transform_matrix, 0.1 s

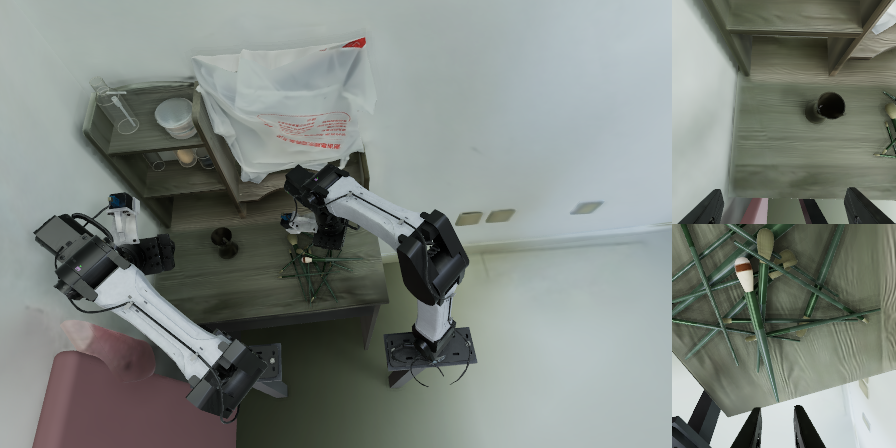R 247 -24 119, 2 -6 -100, 96 -29 3, 22. L 191 340 271, 58 3 -82, 6 -100 1, 77. Camera -152 -14 965, 47 -2 -88, -8 -100 -2
right matrix: 0.293 0.956 0.016 0.247 0.954 -0.292 -0.064 -0.024 -0.057 0.034 -0.998 0.119; gripper: 0.022
left matrix: 0.814 0.056 0.579 0.191 0.049 -0.998 0.028 0.340 0.579 0.006 -0.815 0.271; gripper: 0.077

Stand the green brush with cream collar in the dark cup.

right matrix: 0.208 0.978 -0.004 0.246 0.973 -0.208 -0.096 -0.015 -0.095 0.016 -0.995 0.112; gripper: 0.023
left matrix: 0.823 0.081 0.563 0.186 0.066 -0.997 0.046 0.340 0.564 -0.001 -0.825 0.273; gripper: 0.078
